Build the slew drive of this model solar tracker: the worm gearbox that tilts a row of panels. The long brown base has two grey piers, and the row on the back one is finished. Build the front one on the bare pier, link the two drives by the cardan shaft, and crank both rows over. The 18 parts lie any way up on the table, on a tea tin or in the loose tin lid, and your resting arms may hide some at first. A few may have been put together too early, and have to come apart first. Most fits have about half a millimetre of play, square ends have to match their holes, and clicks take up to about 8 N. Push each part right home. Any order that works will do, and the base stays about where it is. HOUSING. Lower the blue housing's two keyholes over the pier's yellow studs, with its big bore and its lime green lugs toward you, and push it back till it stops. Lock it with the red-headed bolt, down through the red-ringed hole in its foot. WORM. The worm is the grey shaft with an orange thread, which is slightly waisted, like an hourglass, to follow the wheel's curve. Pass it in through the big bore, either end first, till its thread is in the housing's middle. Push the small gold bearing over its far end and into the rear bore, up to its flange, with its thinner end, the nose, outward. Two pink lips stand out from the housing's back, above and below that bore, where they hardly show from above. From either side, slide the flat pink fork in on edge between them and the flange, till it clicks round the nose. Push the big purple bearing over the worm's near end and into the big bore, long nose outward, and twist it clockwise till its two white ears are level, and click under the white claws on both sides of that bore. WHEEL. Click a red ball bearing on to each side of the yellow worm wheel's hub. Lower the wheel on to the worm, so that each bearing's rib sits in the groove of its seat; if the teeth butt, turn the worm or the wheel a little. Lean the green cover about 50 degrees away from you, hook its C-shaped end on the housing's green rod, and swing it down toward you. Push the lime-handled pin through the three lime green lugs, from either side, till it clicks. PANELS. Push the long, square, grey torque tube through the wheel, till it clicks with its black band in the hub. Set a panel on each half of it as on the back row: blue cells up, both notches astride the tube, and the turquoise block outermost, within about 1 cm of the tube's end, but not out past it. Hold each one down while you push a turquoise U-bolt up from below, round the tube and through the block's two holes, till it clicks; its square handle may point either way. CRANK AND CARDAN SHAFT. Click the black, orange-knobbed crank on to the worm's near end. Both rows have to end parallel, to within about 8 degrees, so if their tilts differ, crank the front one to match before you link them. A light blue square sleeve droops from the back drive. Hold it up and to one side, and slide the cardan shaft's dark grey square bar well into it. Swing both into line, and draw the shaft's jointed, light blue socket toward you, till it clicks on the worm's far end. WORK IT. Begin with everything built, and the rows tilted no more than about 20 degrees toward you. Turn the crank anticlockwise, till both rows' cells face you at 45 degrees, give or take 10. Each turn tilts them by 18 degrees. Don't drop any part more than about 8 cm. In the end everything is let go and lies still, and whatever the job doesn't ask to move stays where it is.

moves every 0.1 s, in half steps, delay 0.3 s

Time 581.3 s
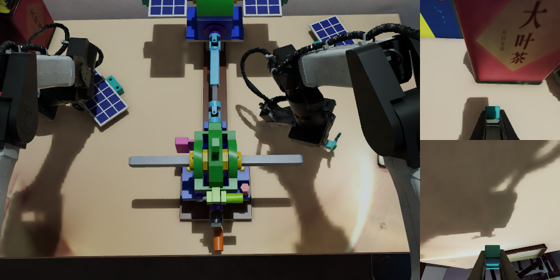C566 R561704340537593492540492591015 L391704367410543509510499600015

R490518479489496504490 L500484500
R490518479489498504490 L500480500
R490518479489498502490 L500482500
R492516482489498502490 L500482500
R494508488494498501490 L500482500
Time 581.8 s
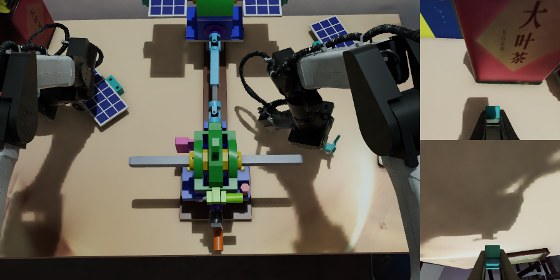C566 R561705339537593491538495593015 L391704367410543509510499600015

R497498497 L500482500
R500494502 L500482500
R500492502 L500482500
R499494504 L500482500
R499494506 L500482500
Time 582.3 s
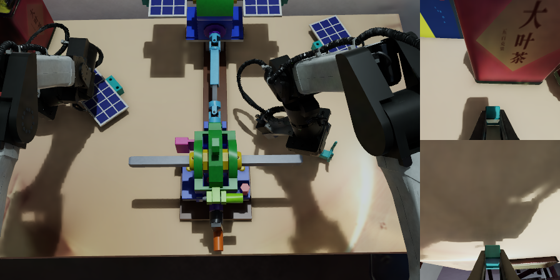C566 R560708336536592487536499593015 L391704367410543509510499600015

R499496506 L500482500
R499496504 L500482500
L500482500
L500482500
L500482500
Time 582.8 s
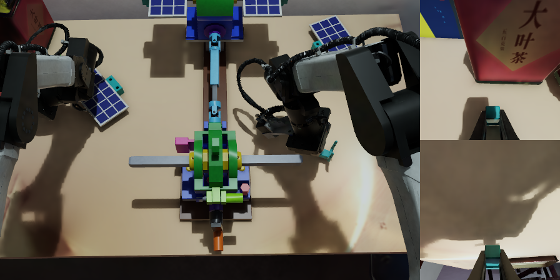C566 R560707336536592487536499593015 L391704367410543509510499600015

L500464500
L500448500
L504432499496502499490
L507414504492506498490
L512408509484512498490
L515404514478518497490
L520398521475522501490
L525392526473526502490
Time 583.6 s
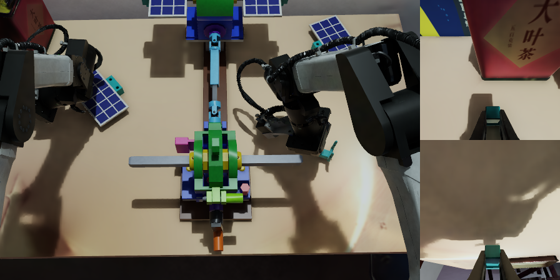C566 R560707336536592487536499593015 L392703364413548507511505599015

L528386529475530502490
L528380531474532504490
L525376532476532505490
L525374536478534505490
L524376532478534505490
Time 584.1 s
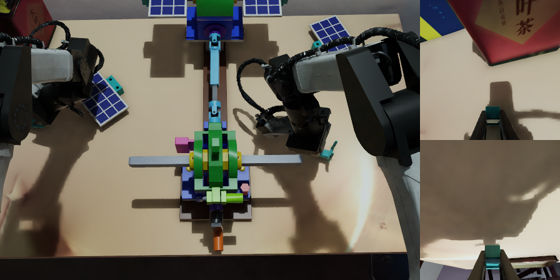C566 R560707336536592487536499593015 L398703360419559503525530592015

L524378530478536505490
L522380528478536505490
L523384526479536503490
L523388526479538503490
L523390524481538504490
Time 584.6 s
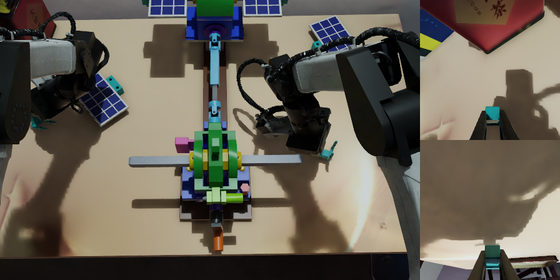C566 R560707336536592487536499593015 L404699357426567500545549575015

L521394523481540504490
L522398521481540502490
L522402521481540502490
L524404522483540502490
L524408522484542500490
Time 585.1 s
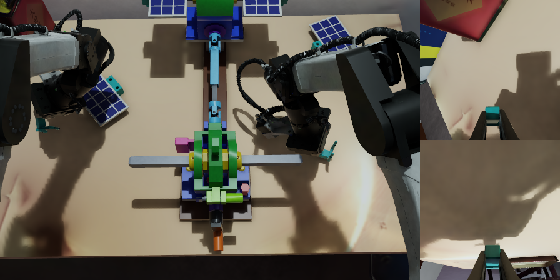C566 R560707336536592487536499593015 L410696353432573497562561549015

L524410520484542500490
L522414519484544498490
L522416519484544498490
L522420519484544496490
L524424520486544497490
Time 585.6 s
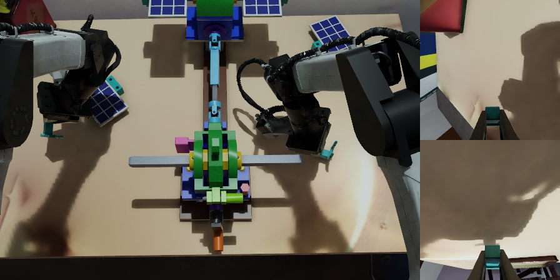C566 R560707336536592487536499593015 L417695349438578492576562519015

L525428518487544495490
L525432518487546495490
L524436520487546495490
L524438520489546493490
L524442520489546493490
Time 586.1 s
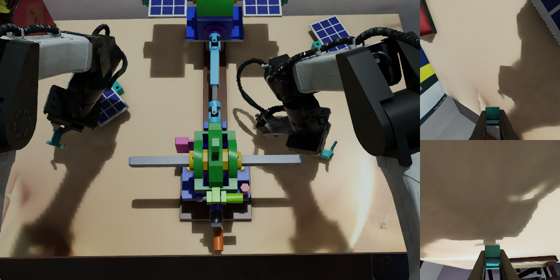C566 R560707336536592487536499593015 L423697343445582486583554487015

L523448515488548491490
L525452518488548491490
L525456516488548489490
L525460518488548489490
L524466512488548489490
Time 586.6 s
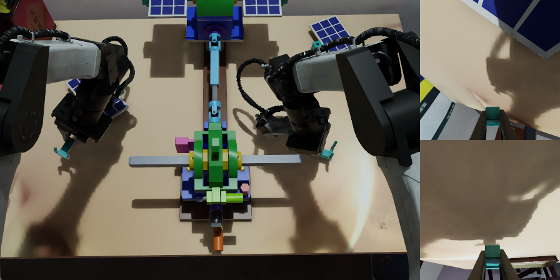C566 R560707336536592487536499593015 L428700338451585481583538458015

L524472512488548489490
L525480508486550489490
L523486509489548487490
L518492510490544490490
L511492513495536493490
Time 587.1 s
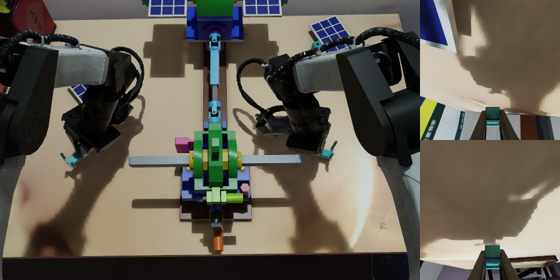C566 R560707336536592487536499593015 L434702333458587476574518435015

L508496520501530496490
L504496526506524499490
L502496529508522502490
L501494531510520502490
L501494533512520503490
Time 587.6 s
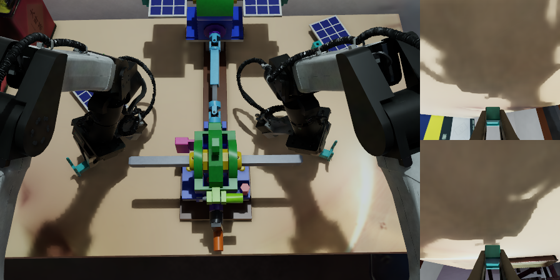C566 R559707336536592487536499593015 L438705328462588471562501422015

L502492535514518501490
L500492535514518503490
L498488536514516503490
L497484538515514505490
L497480540517512506490
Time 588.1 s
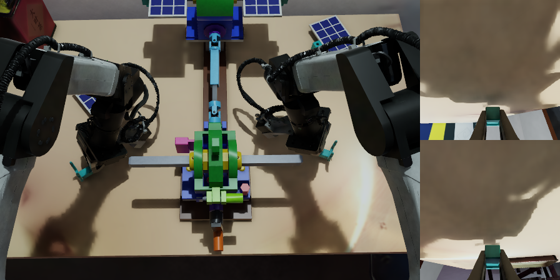C566 R559707336536592487536499593015 L439708326464588469558495418015

L497478542517512506490
L497476542519512506490
L495476542519512508490
L496476538517510508490
L492476533515508507490
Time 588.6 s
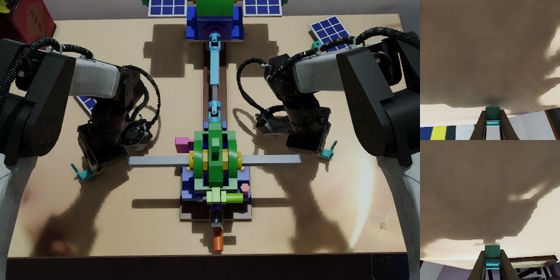C566 R559707336536592487536499593015 L440710326465588469556493417015

L493474529513504507490
L494476525511502505490
L498478520508500502490
L499486512
L499496504
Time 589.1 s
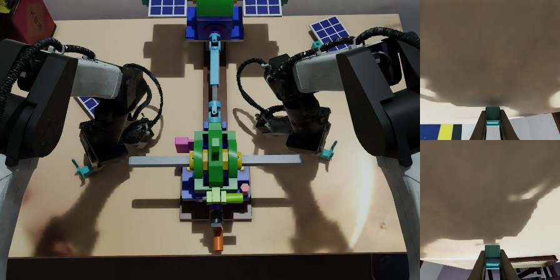C566 R559707336536592487536499593015 L439709329461588474552498415015

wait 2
R500508500500500502490 L500508500500500498490
R500514500499498504490 L502514500
R500516500 L502516500500502498490
R502520502 L502520498
R502524502501498504490 L501524496498502498490
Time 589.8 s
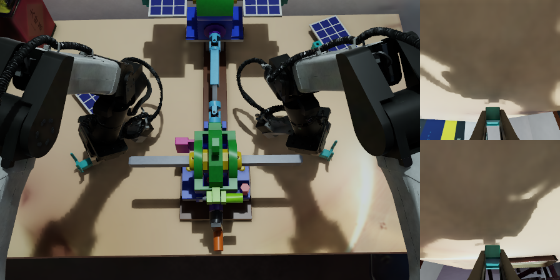C566 R559707336536592487536499593015 L439707331460589477552501415015

R502528502 L499528494
R504532501 L500530492
R504528501 L498530489
R505526497 L497528487494502499490
R505526495 L497528485494502499490
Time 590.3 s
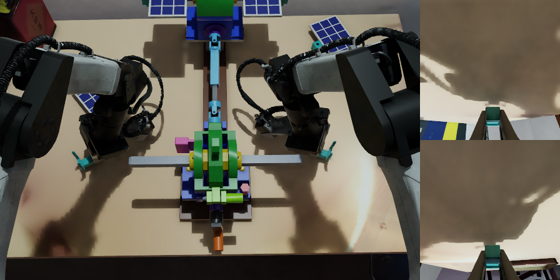C566 R559708337535593488536499593015 L440708332461590480551503414015

R505526495 L497528485492500500490
R508526494 L496528483492500500490
R508526494 L496526483492500500490
R506524493 L498526483492500500490
R505524489 L499522485494500499490
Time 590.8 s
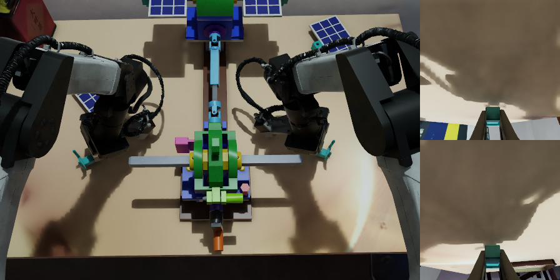C566 R558708337534593489536498593015 L440708333462590481551503414015

R507520489 L500512492
R503510495 L502504498
hold
hold
hold
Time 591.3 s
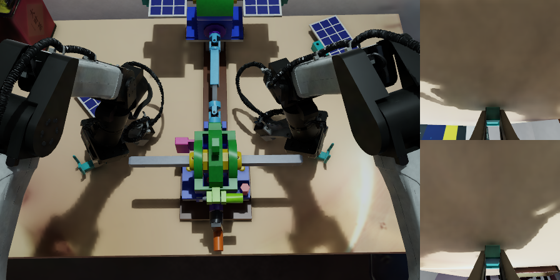C566 R559711337534593488535499594015 L439711331461589478550501414015

R502500500498500500530 L500500498500500500530
R502500500498500500530 L500500498500500500530
R502500500500500500523 L500500498500500500523
R502496502
R501494504
R499496504
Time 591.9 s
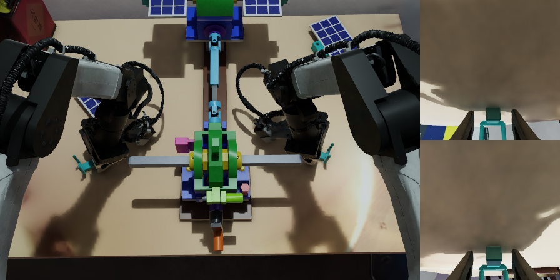C566 R559712336534593487534500594043 L439711331461590479550501414043

R495482505 L505484503
R490468508 L513470507
R484448515503504503500 L518446512498496500500
R478430524505506505500 L523422515498494498500
R478428544511516513500 L514406511499482494500
R482432563518524519500 L500394502498470491500
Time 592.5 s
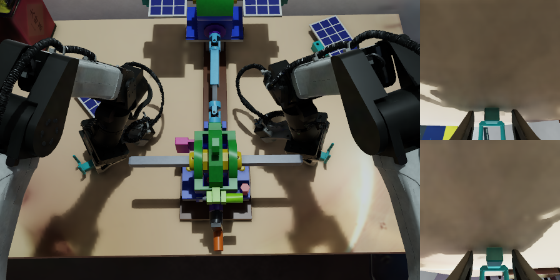C566 R559712336534593487534500594044 L439711331461589478550501414044

R493442578525532524500 L483388494497458487500
R505452585529538527500 L470390487495450487500
R510456592532540530500 L464394479493446486500
R507456606538540533500 L466398468491446486500
R506452620542540534500 L472406459489446485500
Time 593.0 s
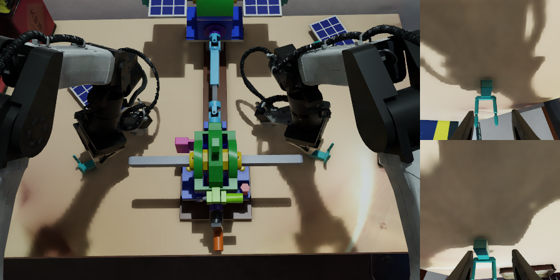C566 R558708342526596487543500590044 L440700330469590471560495420044

R509450625545540535500 L476414452487446483500
R514446628545538535500 L478424454487444483500
R519446625545538535500 L480432454487444483500
R507446604539528527500 L491444467491460488500
R511446603539526525500 L495450468490462490500
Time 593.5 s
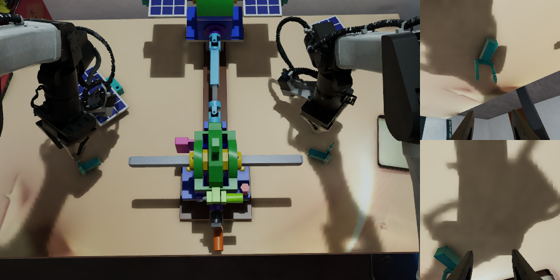C566 R564707355508600496564498577044 L432688326489591460582486444044

R515444606539526527500 L496452470491460488500
R514444600537522525500 L498454473492464490500
R529440609540526523500 L492454473492460490500
R535444606539526525500 L491456475492458488500
R527446598538522523500 L495458476492462488500
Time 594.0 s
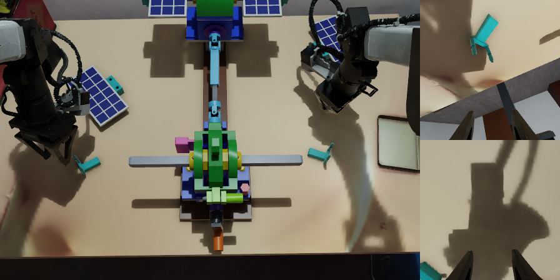C566 R570705366494599510577498564044 L429684321507589454591476467044

R532450602540522523500 L495460476492460488500
R535456598538522523500 L497460477492460488500
R530458593536520521500 L501462480492464490500
R527472590532518520500 L499462485494462488500
R521486579529514517500 L501464488494464488500
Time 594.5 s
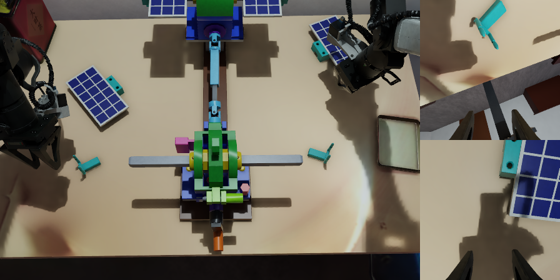C566 R579700379486595526585499552044 L426682317522586454595469489044

R514492575525512516500 L501466488494466490500
R510488566524510514500 L500466492496470491500
R506480557521508509500 L500468490494464488500
R502474548519506506500 L498468489494460488500
R499472543517504506500 L497470493496464489500
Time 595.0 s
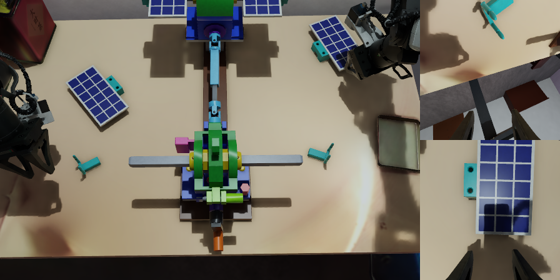C566 R585700388481591537590501544044 L424681313536582455593464509044

R497474540517504506500 L498472498498464489500
R497474538518502504500 L500474502498462489500
R500476537516502504500 L499474504500466492500
R499478533514502503500 L497476505500464492500
R501484525510502502500 L497476505500464490500
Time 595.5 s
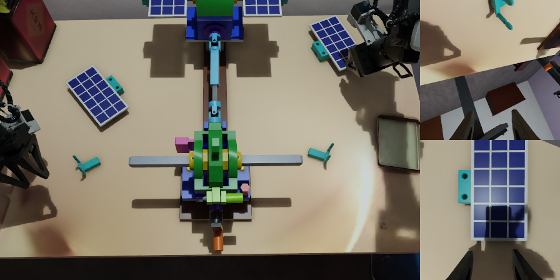C566 R585701390480589540591502542044 L423681310550577459587459529044

R499492512 L498476508502472492500
L499476512503480495500
L503476515506488499500
R500504498 L503476515506492499500
R500504498 L501476513504494499500
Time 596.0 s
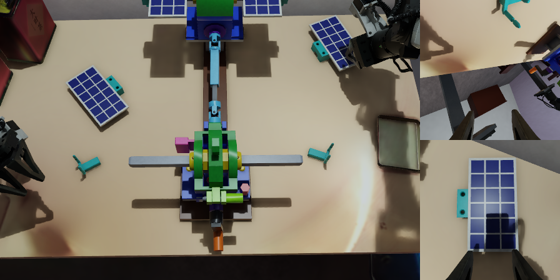C566 R585697395479586546591500541044 L422681308560572466578457546044

L501476513504494499500
L500478510504494501500
L501482506
L500490502
L501498496
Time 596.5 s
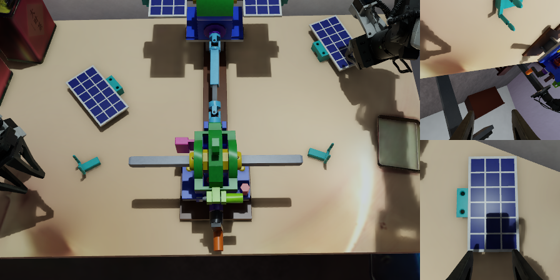C566 R585698395479586546591501541044 L422679309562573469576455547044

L501500494
L501500494
L501500494
L501500494
L501500496
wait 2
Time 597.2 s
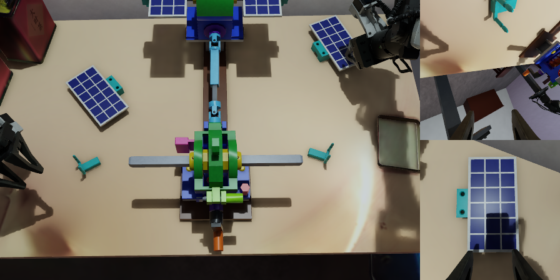C566 R585698395479586546591500541044 L422678310562573472576455548044

hold
hold
R500506502500500500540
R497514505500500500540
R496520507500500500531
